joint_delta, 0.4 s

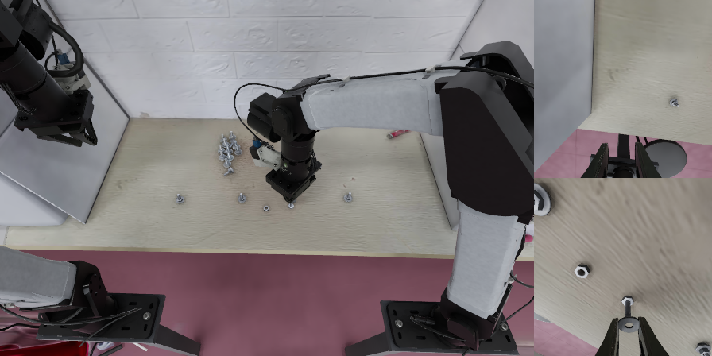R joints 47 114 83 -60 -2 -2, 243 -40 42, -4 1 -100, 75 -66 -4, 19. L joints 9 82 80 -79 0 0, 263 349 191, 15 2 -99, 15 -99 0, 25. Camera -83 -5 556, 59 3 -81, 3 -100 -2

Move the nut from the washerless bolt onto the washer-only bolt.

R503510499501501501495 L500500500500500500501
